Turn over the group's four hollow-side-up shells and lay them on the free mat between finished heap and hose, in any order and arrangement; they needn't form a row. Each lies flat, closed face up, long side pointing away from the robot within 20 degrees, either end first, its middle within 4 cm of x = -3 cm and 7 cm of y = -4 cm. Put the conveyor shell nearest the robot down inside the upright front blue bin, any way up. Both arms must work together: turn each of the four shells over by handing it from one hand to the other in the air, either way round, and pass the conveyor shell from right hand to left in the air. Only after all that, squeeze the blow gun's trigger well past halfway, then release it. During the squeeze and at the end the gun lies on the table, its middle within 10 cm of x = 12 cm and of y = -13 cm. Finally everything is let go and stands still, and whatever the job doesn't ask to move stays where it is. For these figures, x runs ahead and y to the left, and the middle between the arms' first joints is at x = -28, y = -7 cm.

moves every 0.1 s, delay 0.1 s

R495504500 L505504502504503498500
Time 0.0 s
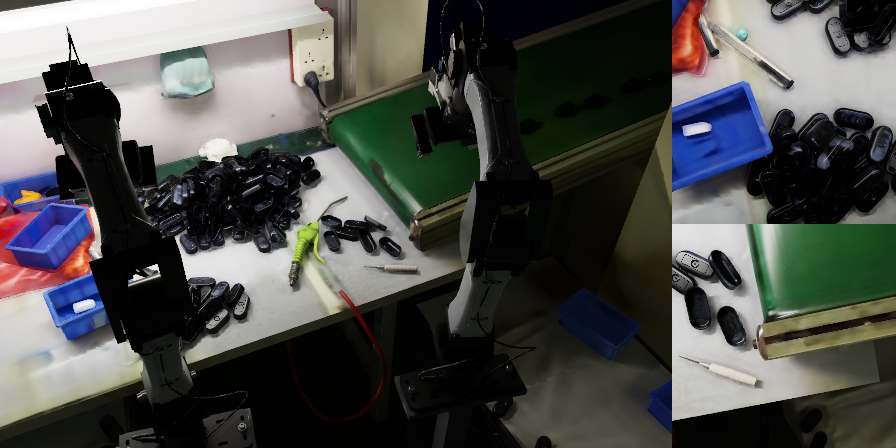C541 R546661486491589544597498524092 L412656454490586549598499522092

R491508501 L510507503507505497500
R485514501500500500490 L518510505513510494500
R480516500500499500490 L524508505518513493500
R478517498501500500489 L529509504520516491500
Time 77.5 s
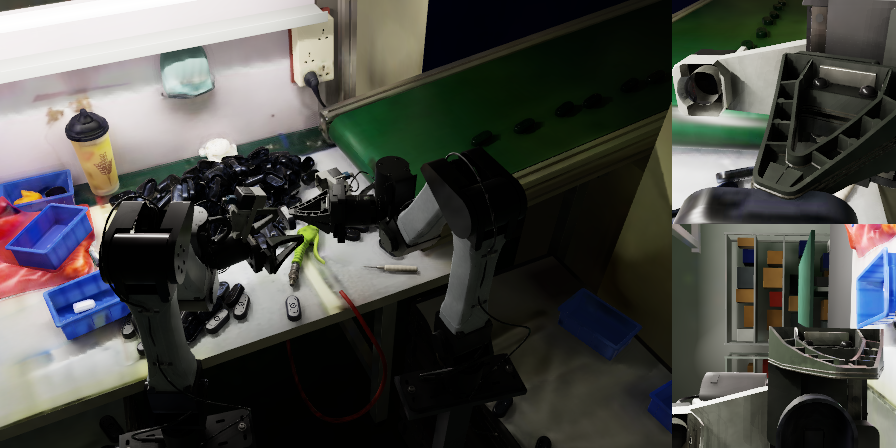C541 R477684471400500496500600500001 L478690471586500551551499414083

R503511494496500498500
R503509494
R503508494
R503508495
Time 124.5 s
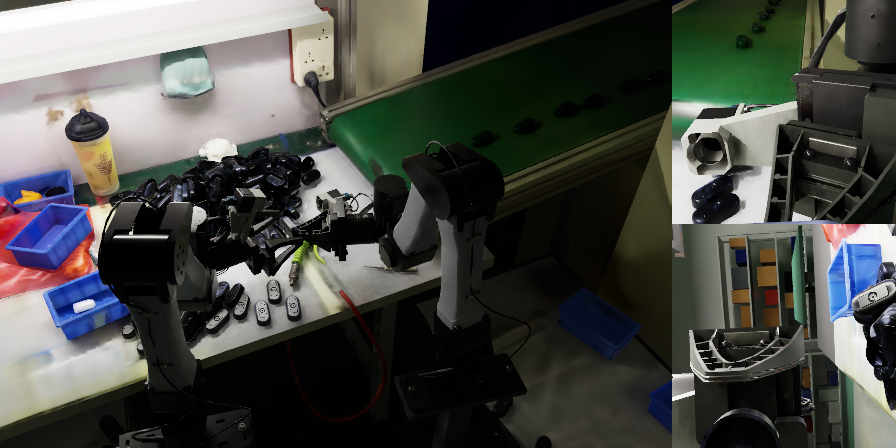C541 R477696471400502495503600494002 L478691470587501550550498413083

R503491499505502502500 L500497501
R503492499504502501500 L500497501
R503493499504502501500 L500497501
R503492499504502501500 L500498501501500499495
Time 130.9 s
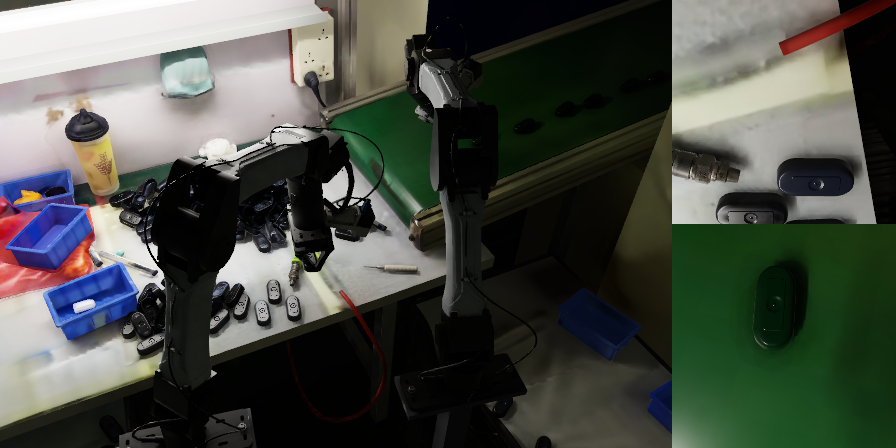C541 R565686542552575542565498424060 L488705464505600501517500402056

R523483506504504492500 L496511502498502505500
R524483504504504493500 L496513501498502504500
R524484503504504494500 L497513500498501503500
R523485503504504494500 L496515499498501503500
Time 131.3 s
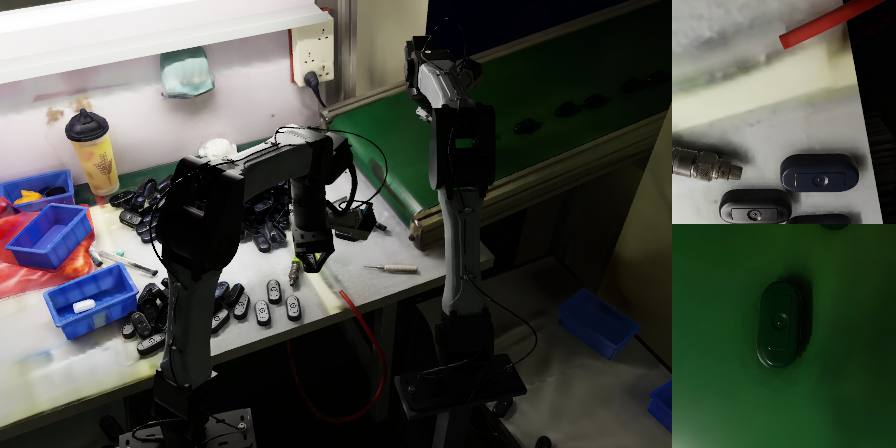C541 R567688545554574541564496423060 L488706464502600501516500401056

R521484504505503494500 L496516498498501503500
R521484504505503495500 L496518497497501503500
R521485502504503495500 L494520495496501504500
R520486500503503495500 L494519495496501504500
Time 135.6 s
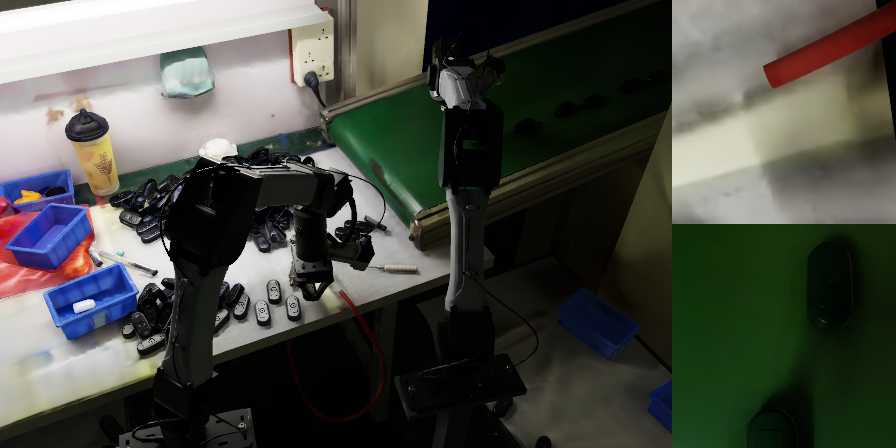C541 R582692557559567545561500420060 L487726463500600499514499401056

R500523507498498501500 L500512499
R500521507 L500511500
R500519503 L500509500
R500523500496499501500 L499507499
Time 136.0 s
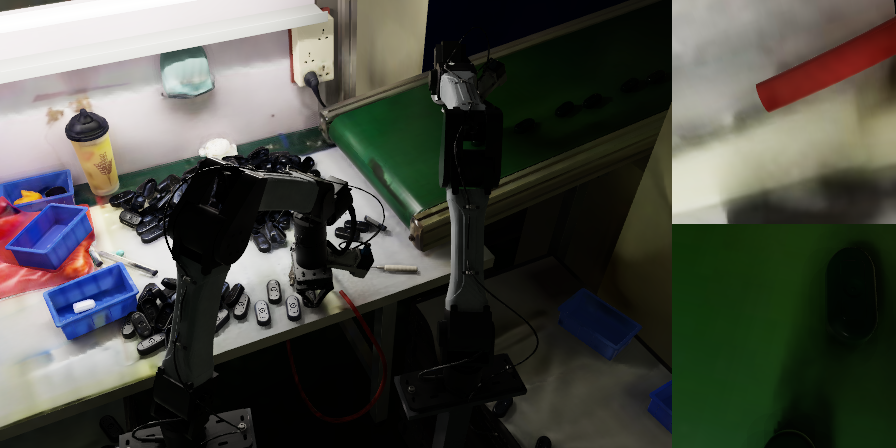C541 R583694559559566547561501421060 L487729463500600499514499401056

R500524499495500501500 L500505500
R500525498495500501500 L500504500
R500526497495500501500 L500503500
R500525496494500501500
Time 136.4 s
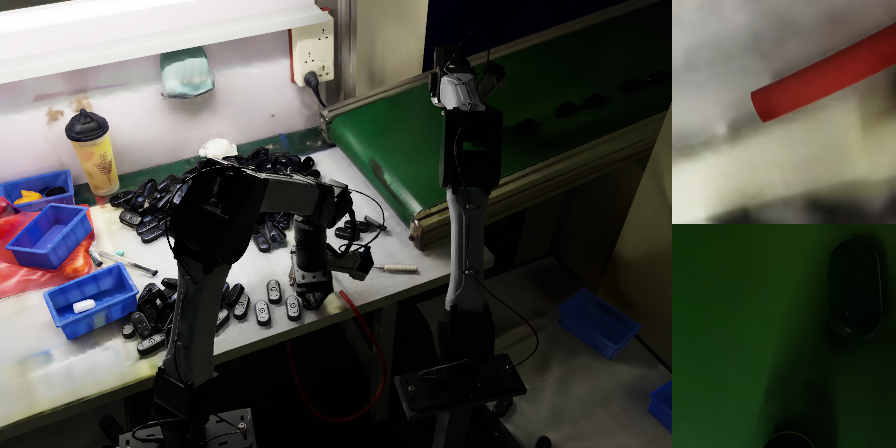C541 R583696559559567546561500421060 L487731463500600499514499401056

R500526495494500500500
R500526495494500500500
R500524495495500500500
R500519497496500500500
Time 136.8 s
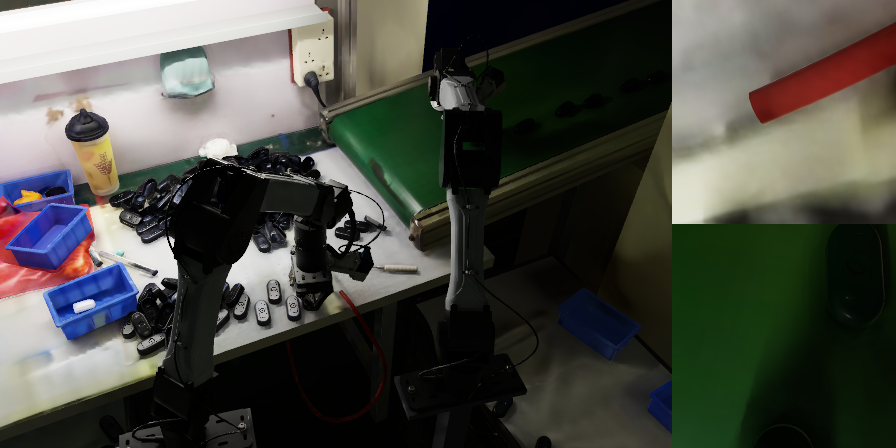C541 R583699559559568544561498421060 L487731463500600499514499401056

R501517497496500500500
R501516497496500500500
R500516497496500500500
R500516497496500500500
R500515497496500500500
R500515497497500500500
R501515497496500500500
R500516497496500500500
R500515497497500500500
R500515497497500500500
R500515497496500500500
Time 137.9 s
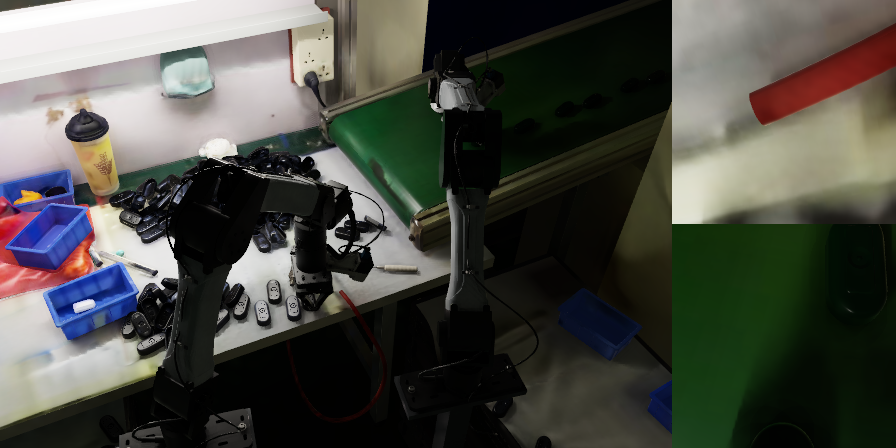C541 R583700559559568544561498421060 L487731463500600499514499401056

R500513497497500500500
R501513498497500500500
R501513498497500500500
R500513498497500500500
R500513498497500500500
R500513498497500500500
R500513498497500500500
R501513498497500500500
R501513498497500500500
R500511498
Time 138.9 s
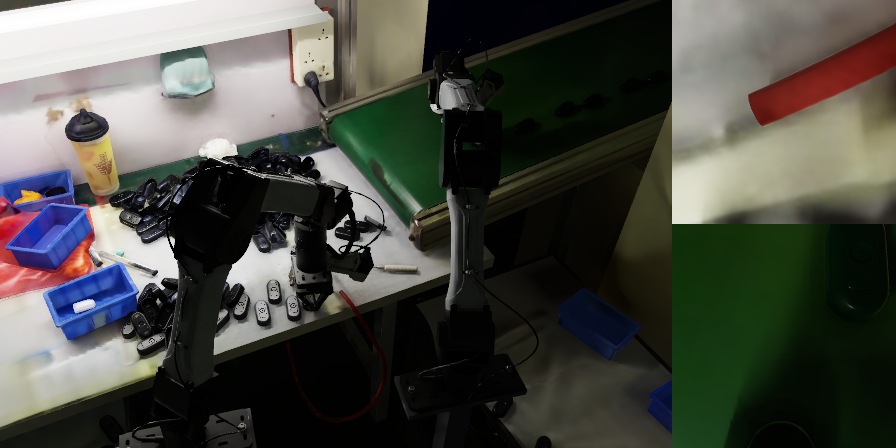C541 R583701558559568543561497421060 L487731463500600499514499401056

R500509498
R500508498
R500508498
R501508498
R500508498
R500506499
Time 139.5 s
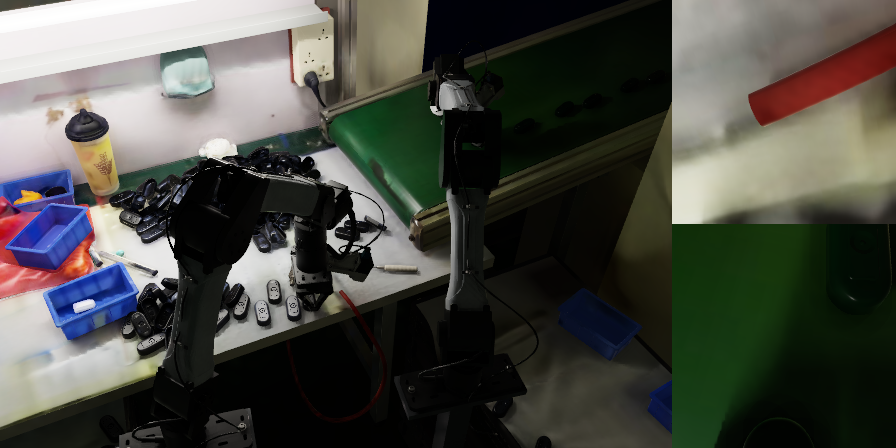C541 R583702558559569543561497421060 L487731463500600499514499401056

R500505500
R501504500
R500504500
R500504500
R501504500
R500504500
R500504500
R500504500
R501504500
R501504500
R500503500
R500503500
R500502500
R500502500499500500495 L500499500500500500528
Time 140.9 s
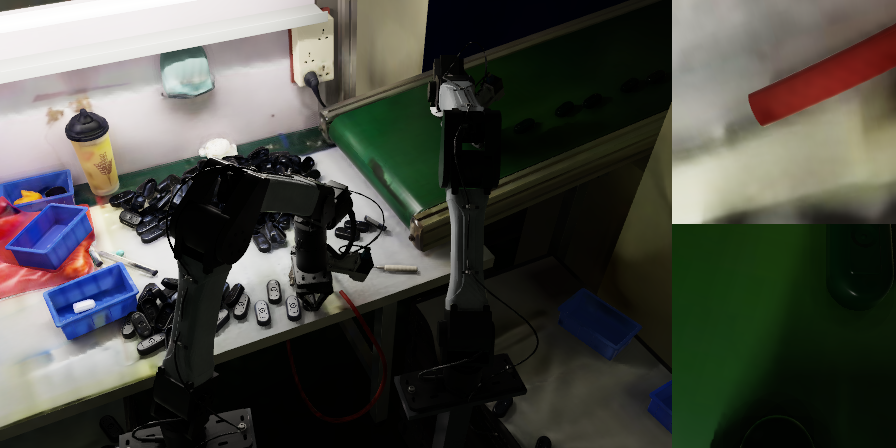C541 R583702558559569542561496421060 L487731463500600499514499401056

R500503500499500500495 L500499500500500500528
R500502500500500500492 L500499500500500500515
R500500500500500500492
R501500499500500500492
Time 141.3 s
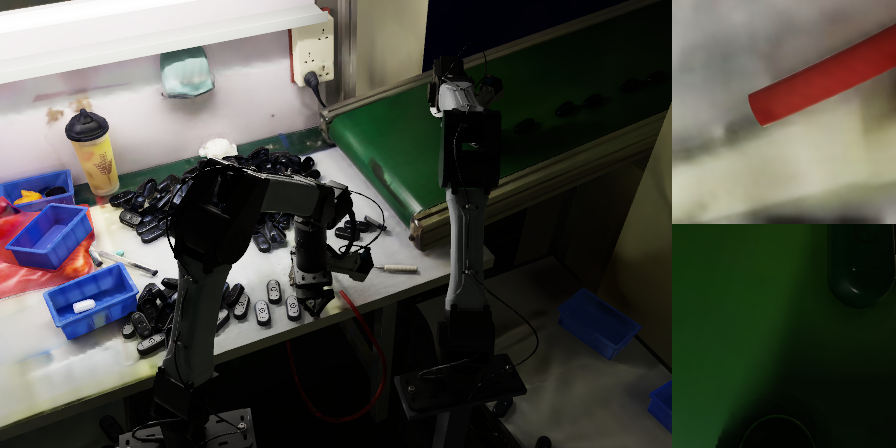C541 R583703558559569542561496421051 L487731463500600499514499401083

R500500500500500500492
R500500499500500500492
R501500499500500500492
R500500499500500500492
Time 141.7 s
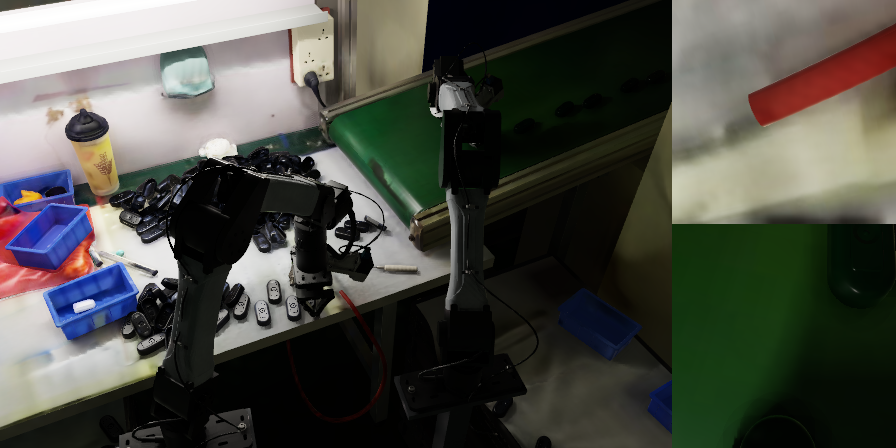C541 R583703558559569542561496421039 L487731463500600499514499401083

R500500499500500500492
R500500499500500500492
R500500499500500500492
R500500499499500500492
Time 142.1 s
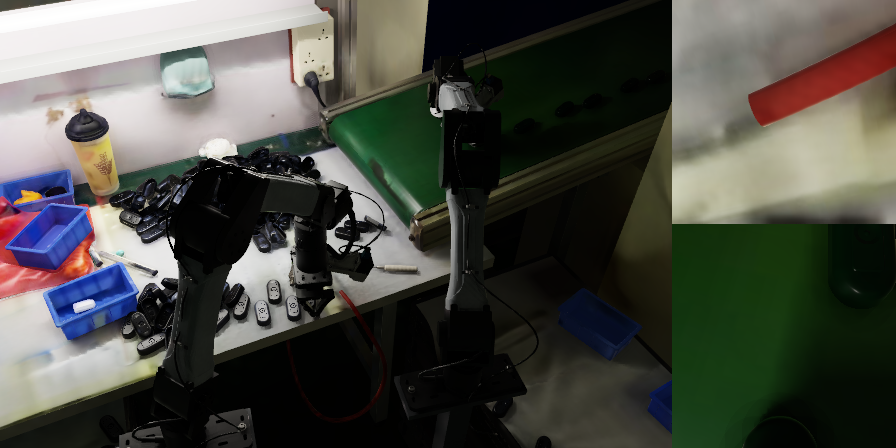C541 R583703558559569542561496421028 L487731463500600499514499401083

R500500499499500500492
R500500499500500500495
R501500499500500500495
R500500499499500500506
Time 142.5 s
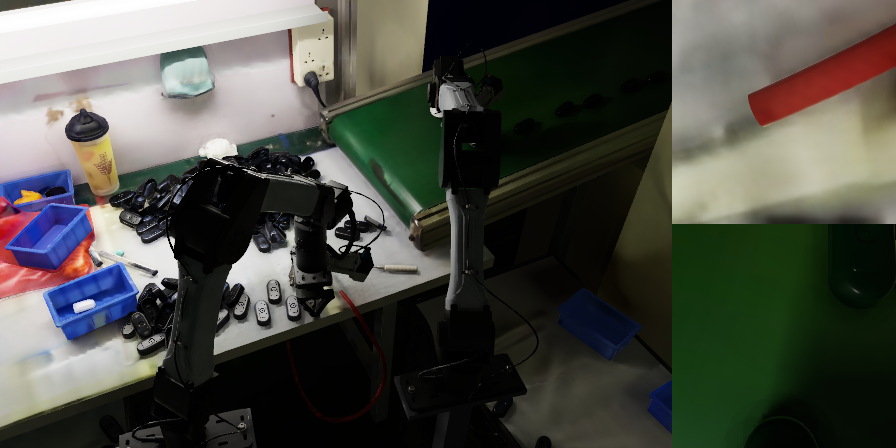C541 R583703558559569542561496421027 L487731463500600499514499401083

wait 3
R500488499502500500500 L502492503502499498500
R500477499504500500500 L503483505505500497500
R500469498506500500500 L504475507507500496500
R500462497508500500500 L505468508509500494500
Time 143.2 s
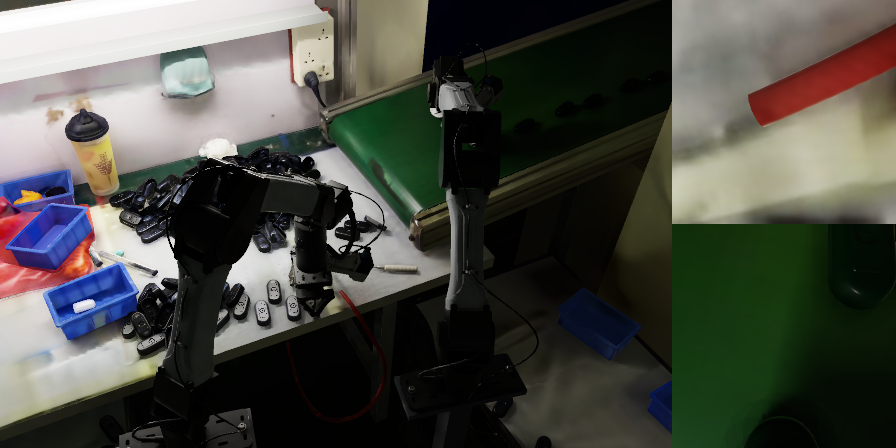C541 R583703558559569542561496421027 L487730463500600500514500401083

R500450497507500500500 L505461508508500495500
R500440497507500500500 L503459505506500496500
R497432496511498503500 L505462507506498493500
R493431493514496506500 L507464510508496489500
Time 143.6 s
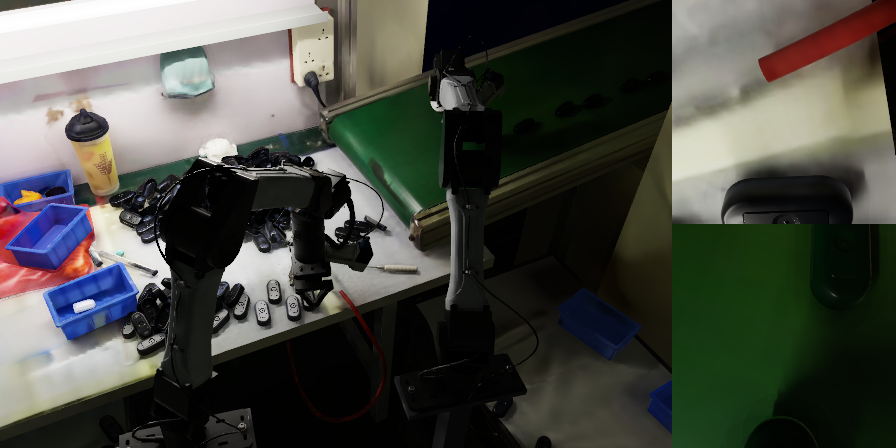C541 R583696557559569542561496421027 L487722463502600503514502401083

R486443479514493511500 L505467509508494485500
R479454468513491515500 L503470506507492482500
R478466469512490515500 L499478504506492483500
R475474470511489517500 L496484499504492484500
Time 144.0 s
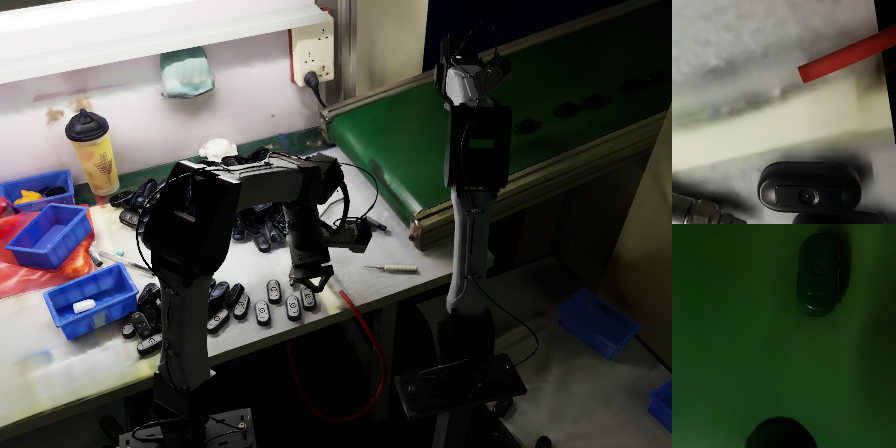C541 R580686550551570550565507424027 L488715465513599511519508402083

R472480468511488518500 L495486498503492483500
R473481471510489517500 L495486498503493484500
R472478469511489518500 L495484499503493483500
R471477468512488519500 L495484499504494482500
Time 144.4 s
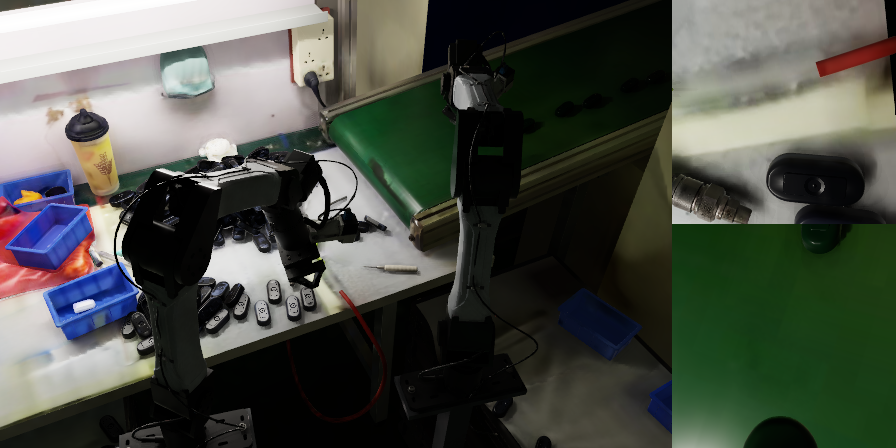C541 R573684538534573559570522432027 L486712465526595517528509404083

R473480470511489518500 L495486498503494483500
R471480470511489519500 L495486498504495482500
R467482468511488520500 L496485498504495481500
R469484471509488519500 L495486497503496483500
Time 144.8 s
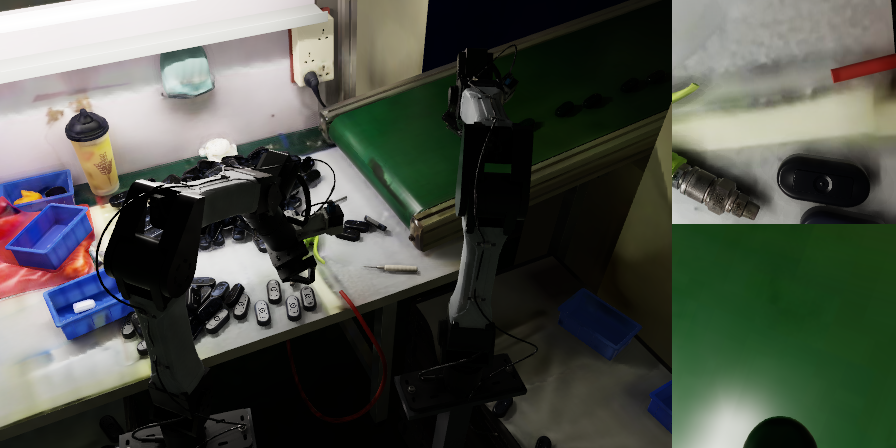C541 R567683527517573566571537441027 L483710466538589523535509407083

R467482472510487519500 L496485497504496483500
R464483470510487520500 L495484498505496481500
R466486472508488518500 L495485497504496483500
R463484472509487519500 L495485497504497482500
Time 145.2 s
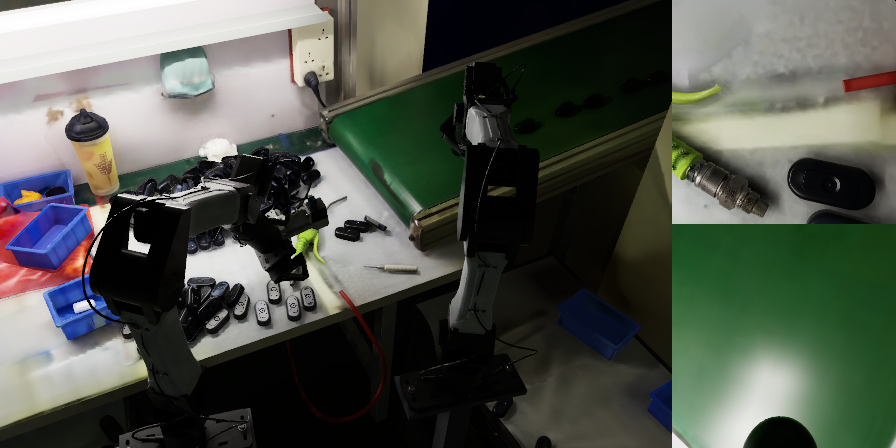C541 R561682519502571570570549448027 L480708466548583529540509409083

R461486472509486520500 L495485497505498481500
R464488473508487518500 L495486496504498483500
R461487473507486519500 L495485496504499482500
R459488472507485520500 L495483497505499481500
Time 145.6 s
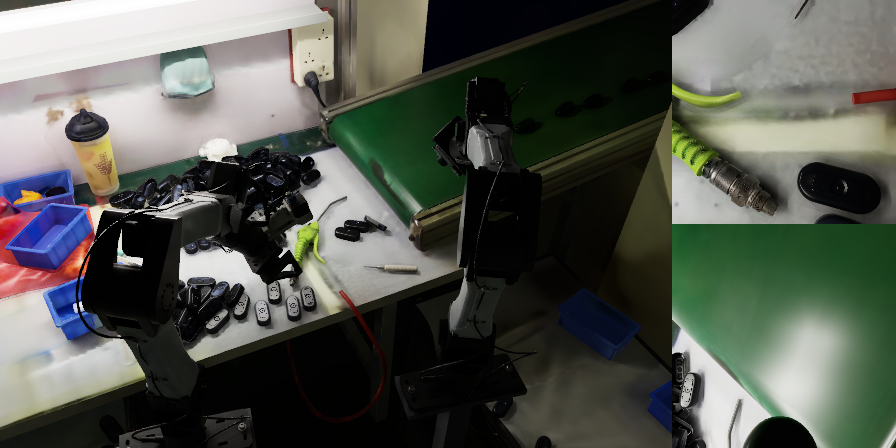C541 R552681511484566573567562459027 L477706466558573535545507411083

R462489475507487518500 L495485496505499483500
R459489474507486519500 L495484495505500482500
R456490473506485519500 L494483495506500481500
R458491474505485518500 L494484495505500483500
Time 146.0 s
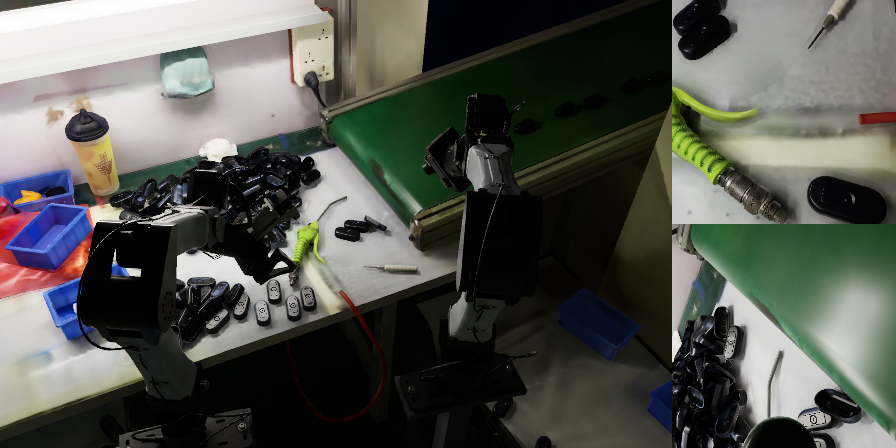C541 R543682503466558574559574469027 L473703467568560543550506413083

R454491474505484518500 L494484493505501482500
R450492472505482519500 L493482494507501481500
R454493473503484518500 L493484494506501483500
R453494472502483518500 L494483492505503483500
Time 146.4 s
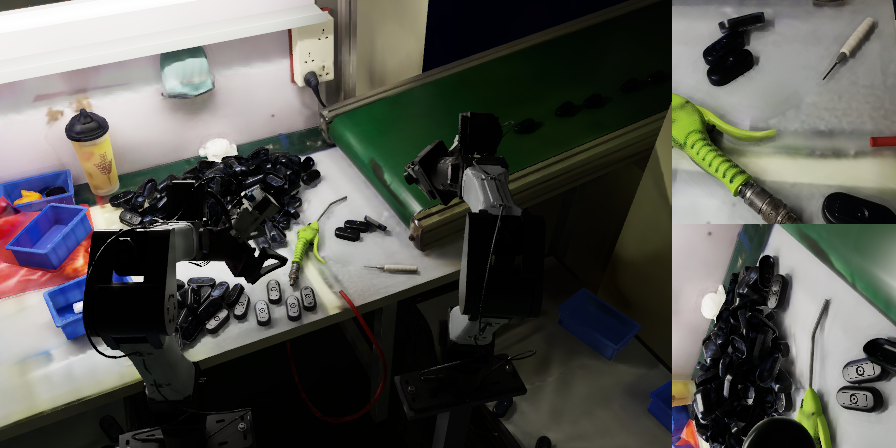C541 R533682497451550571552582478027 L470701468574548547552504415083

R452494472503482518500 L492482493506503482500
R456495473502483517500 L493483493506503483500
R455496472500483517500 L492485491505504483500
R453497471500482518500 L491486491505504482500
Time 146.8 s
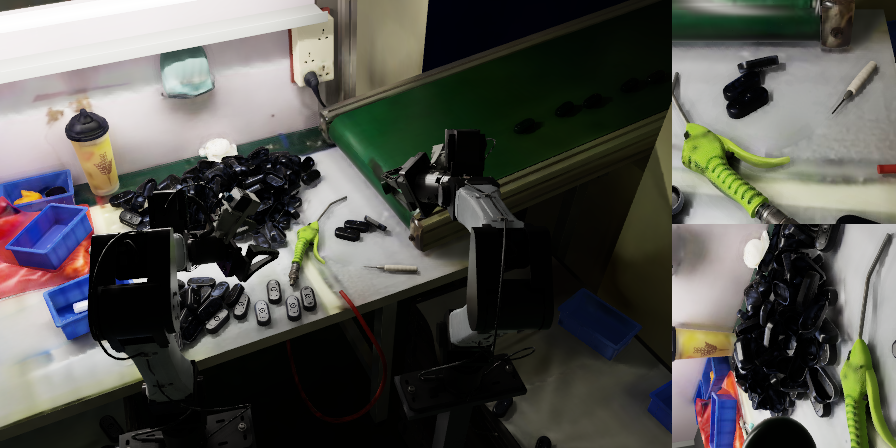C541 R521683492436540565543590487027 L466696468579533551553505415083

R457497472500483516500 L491488491504504484500
R458499470498483516500 L493493489500505484500
R456499470499482516500 L493492490500505485500
R459500471497483515500 L493494491499505487500
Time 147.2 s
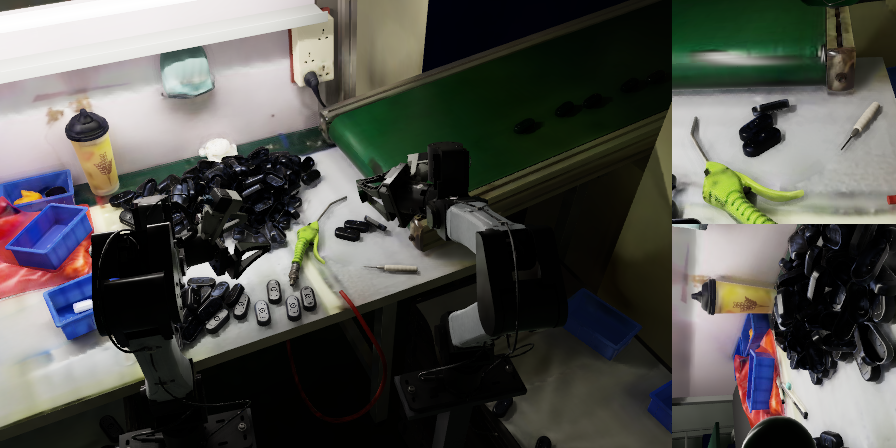C541 R507683486420524555529596499027 L462691469583514553552510415083

R460506470494483514500 L494496491497505488500
R459506470495482514500 L494497491497504489500
R461506471495482512500 L495498491496504490500
R463509471493482511500 L496500492494503490500
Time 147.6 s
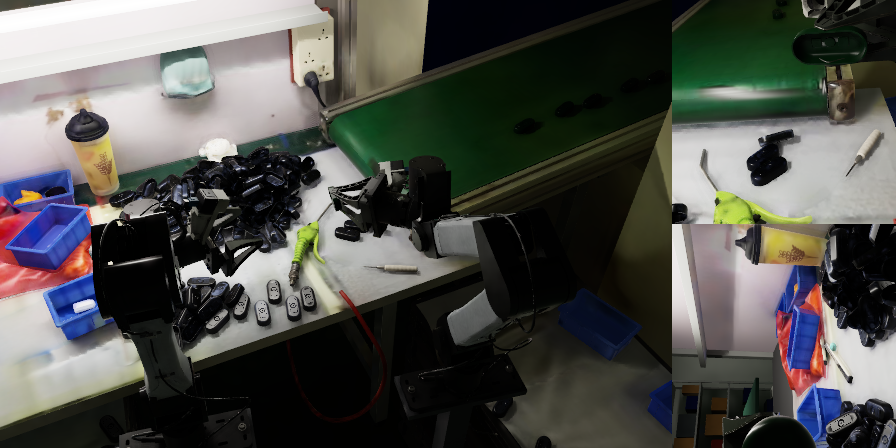C541 R496684481412514545517598504027 L460689468585505552551511415083

R465507472494483511500 L496500494494503491500
R468507473494484509500 L496501494492502492500
R475507476494487506500 L496502495491502493500
R480503479496488505500 L503501496494502495500
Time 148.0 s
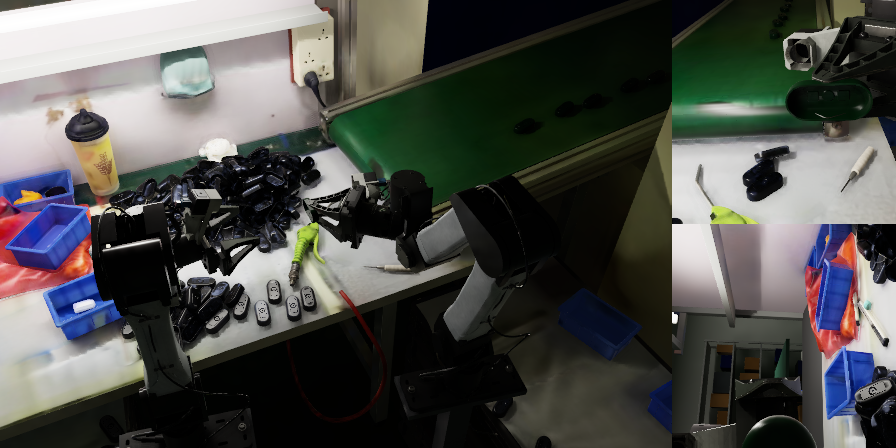C541 R485687476405505532506600504027 L459687468587500550550508414083

R482501481497489505500 L508503498495501497500
R484501482497490505500 L511503498496501498500
R485501482498490504500 L511502499497500499500
R489500483498492503500 L507501500
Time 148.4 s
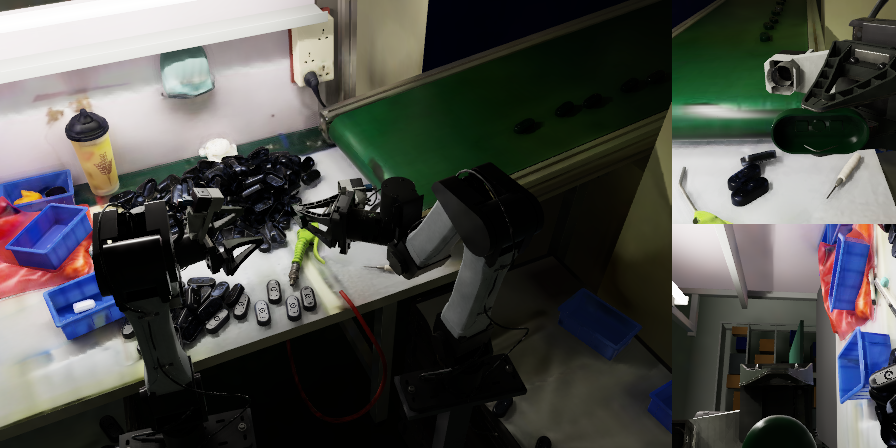C541 R480688474404500526501600503027 L462688468588499548548504412083

R492502486497493501500 L503502501
R495503488497494500500 L500503501499498499500
R495505489497495500500 L499506500498498499500
R495505489497495500500 L499509500496499499500
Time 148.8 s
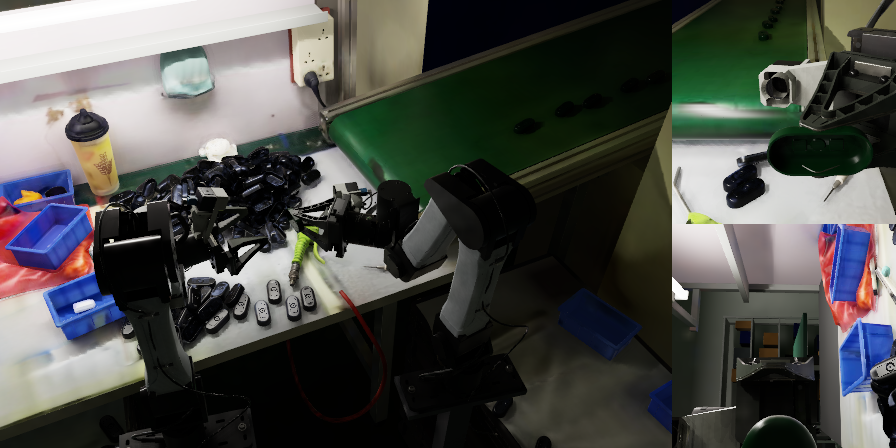C541 R479689473403501524501600500027 L463688468588499548548502412083

R496503489498495500500 L499507500497499499500
R496499489499495501500 L499505500
R496498488500495501500 L500503499
R496498489500495501500 L500502499
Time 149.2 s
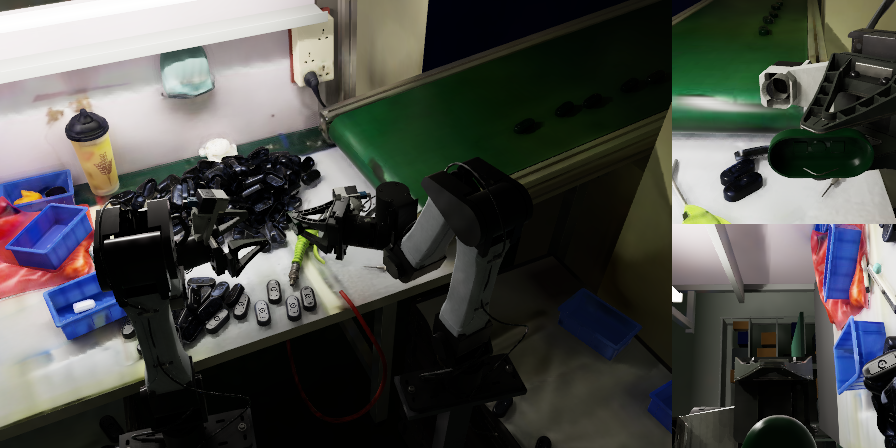C541 R478691473403502524502600498027 L463690468588500548548500412083

R496497488500495501500
R497497488500495501500
R497497489500495501500
R496496488500495501500
R497497489500495501500
R497496489500495501500
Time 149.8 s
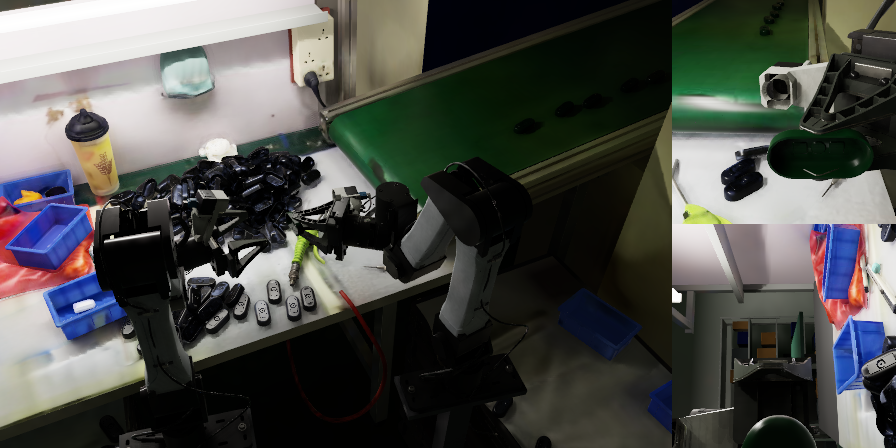C541 R478691473403502524502600498027 L463690468587500549549500413083

R497496489500495501500
R497496489500495501500
R497496489500495501500
R497496489500495501500
R497497489500495501500
R498497491501496501500
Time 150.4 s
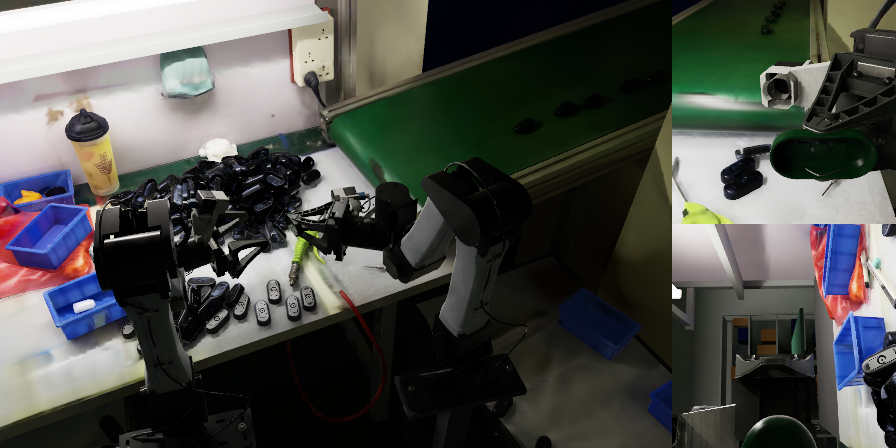C541 R478691472402503522502600497027 L463690468587500549549499413083

R499496494
R499496496
R499496497
R499496497
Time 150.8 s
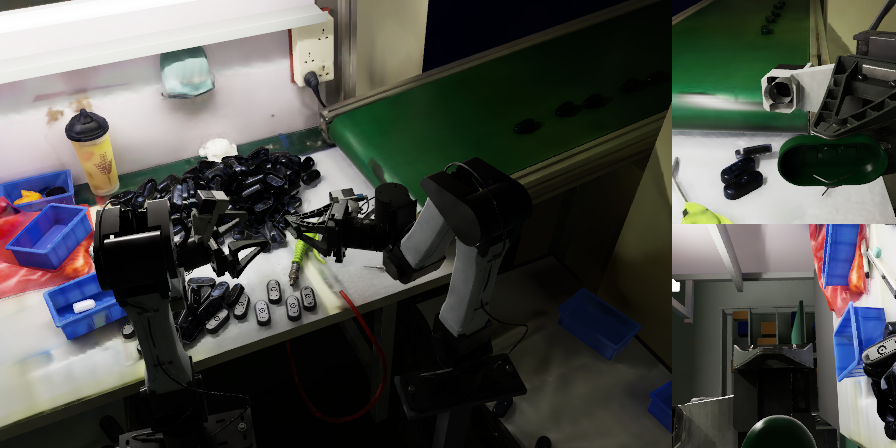C541 R478691471402503521502600497027 L463690468587500549549499413083

R499496497 L512501503
R499496497 L523501505499500500500
R500496498 L520502505
R500496498 L516501506
R500496499 L514502506499497500500
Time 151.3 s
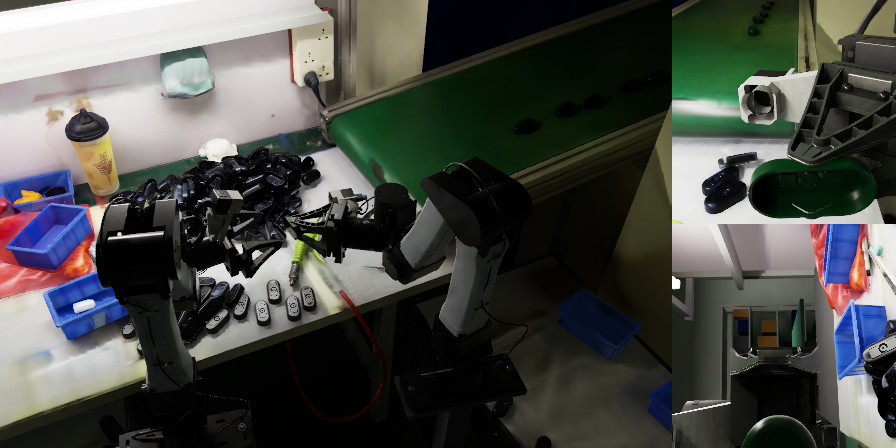C541 R477691471402502520502600497027 L470690468588500547547499412083

R500497499 L515502505
R500496499 L511502505499497500500
R500497499 L508502505499497500500
R500497499 L507502504
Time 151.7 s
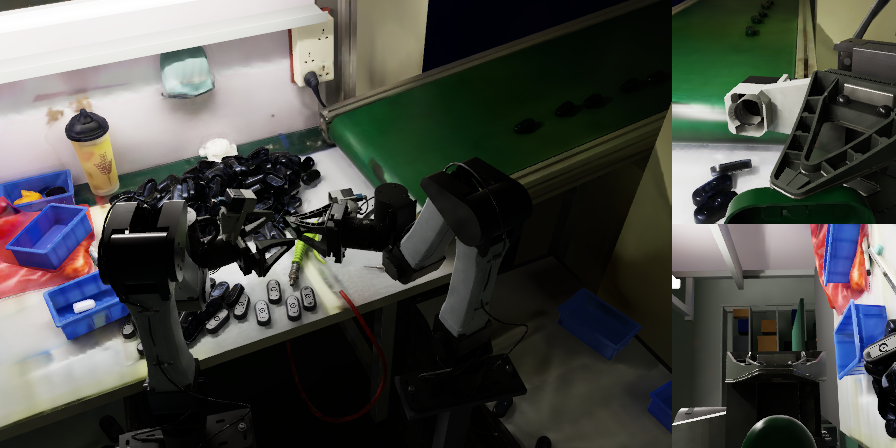C541 R477691471402502520502600497027 L475691469588500547547499412083

R500497499 L507502503
R500497499 L507502503
R500497499 L506502502
R500497499 L505501502
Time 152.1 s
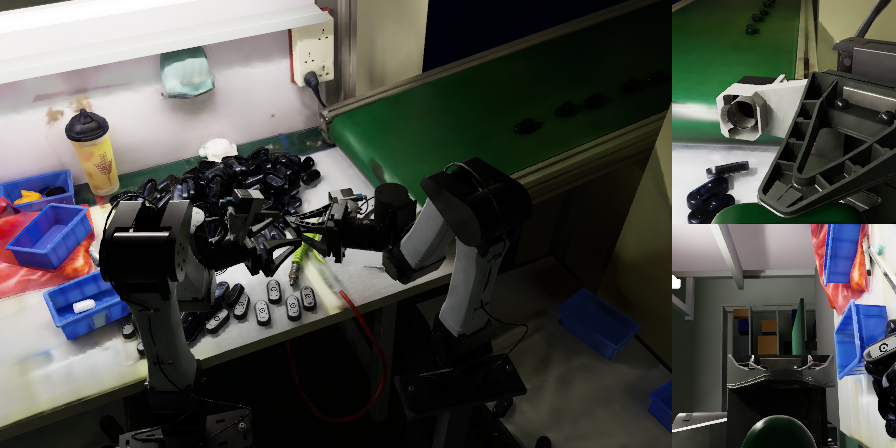C541 R477691471402502520502600497027 L478692470588501548548498412083

R500497499 L503500502
R500497499 L501500502
R500498499
hold
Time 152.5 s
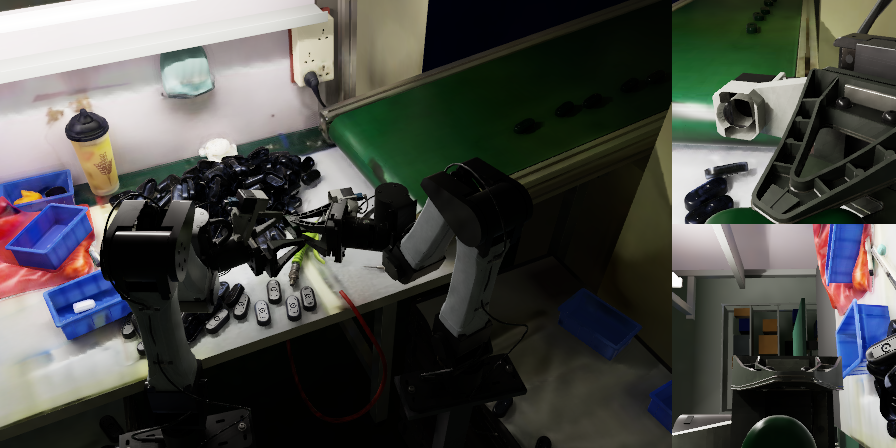C541 R477691471402502520501600498027 L479692470587501549549498413083

hold
hold
R502505497498500499500 L500499500499500500495
R504510494497500498500 L500499500499500500495
R504512494496500498500 L500499500500500500493
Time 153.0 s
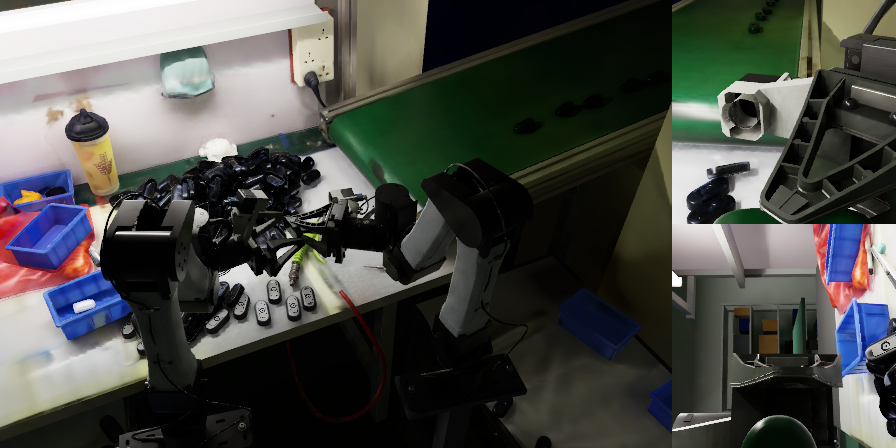C541 R478691470402502520502600498027 L479692470587501549549498413080

R504511495496500498500 L500498500500500500495
R502507497
R501502500499500500500 L500498500
R499499502500500500500 L499498501
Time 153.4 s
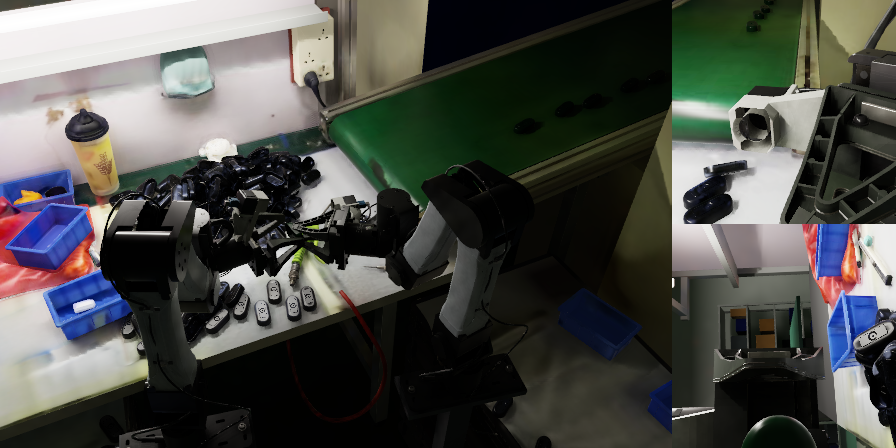C541 R479694469402504520503600495027 L479692470587501549549497413074

R498496504501500500500 L499498501
R497494505502500501500 L499498501
R497493505 L499498501
R497493505 L499498501
R497493505 L499498501
R497493505 L499498501
R497493505 L499498501
R497493505 L499497501
R497494505 L499497501
R498496504 L500496500
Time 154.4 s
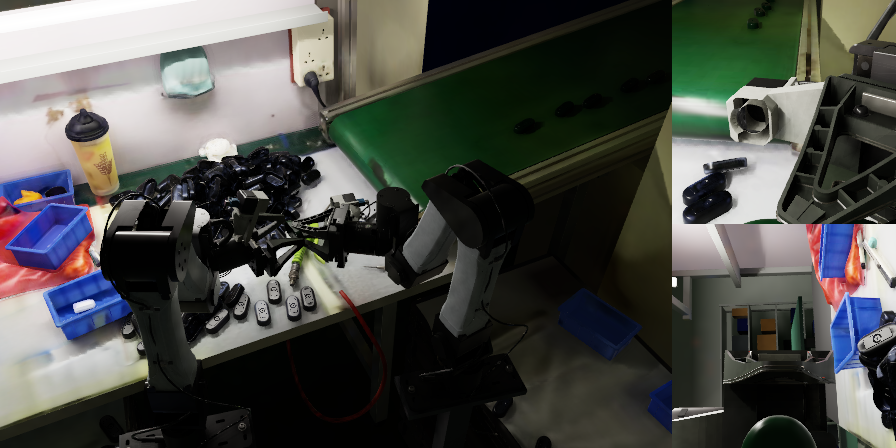C541 R478692469402503520502600496027 L479693470587502549549496413074

R499499502 L500496500
L500496500
L500496499
L501496499
L501496499
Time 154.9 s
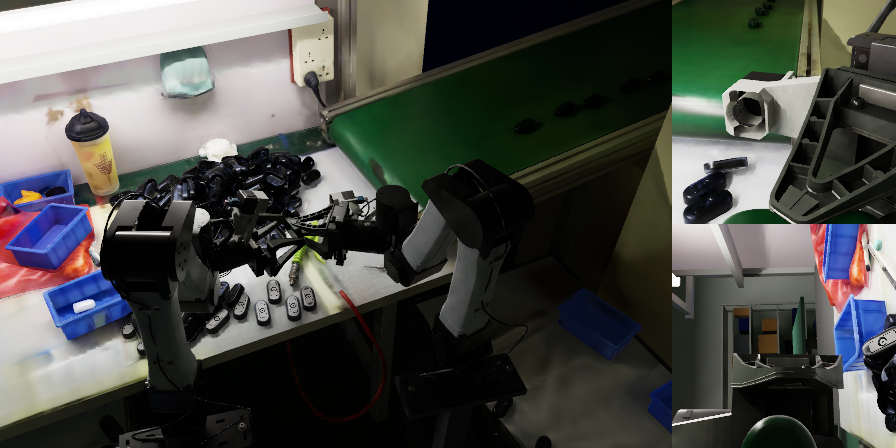C541 R478692470402502520502600497027 L479693470587502549549496413074

L501496499
L500496500
L500496500502501500495
L500496500502501500495
L501496499502501500492
